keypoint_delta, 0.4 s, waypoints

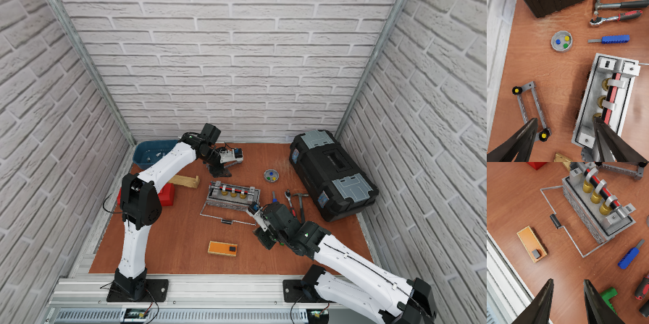R 60 739 297, -45 79 42, 67 0 74, 39. L -62 723 563, 50 84 21, 7 19 -98, 65. Camera 886, 0 77 64, 100 -1 0

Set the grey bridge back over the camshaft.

R500500500497500496503500503 L470527562536481523491483530
